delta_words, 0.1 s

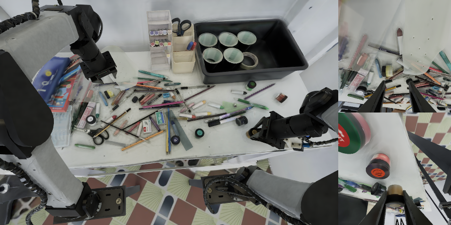R 312 516 146, -26 96 12, -42 0 -91, 33. L -212 483 342, 4 100 8, 87 -7 49, 46. Camera 564, 3 92 40, 100 -3 0

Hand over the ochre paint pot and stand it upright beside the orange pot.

R right 7 down 9 away 1 ccw 1 tipright 2 close 7 L left 9 down 8 near 20 tipnear 5 cw 1 tipleft 2 open 1
